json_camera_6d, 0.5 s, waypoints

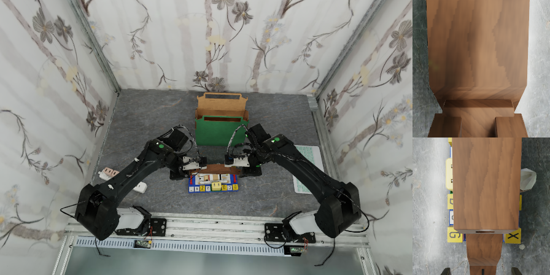R 140 133 887, -42 49 77, -5 -86 51, 46. L -76 148 895, 39 48 79, 3 85 -53, 23. Camera 974, 0 -50 -86
{"right": {"position": [0.140, 0.133, 0.887], "rotation": [-0.908, -0.174, -0.381, -0.051, -0.856, 0.514], "gripper": 0.046}, "left": {"position": [-0.076, 0.148, 0.895], "rotation": [0.922, -0.226, -0.313, 0.029, 0.849, -0.528], "gripper": 0.023}}

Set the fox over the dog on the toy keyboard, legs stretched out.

{"right": {"position": [0.134, 0.138, 0.902], "rotation": [-0.902, -0.181, -0.391, -0.048, -0.860, 0.508], "gripper": 0.046}, "left": {"position": [-0.076, 0.146, 0.893], "rotation": [0.920, -0.224, -0.322, 0.028, 0.856, -0.516], "gripper": 0.000}}
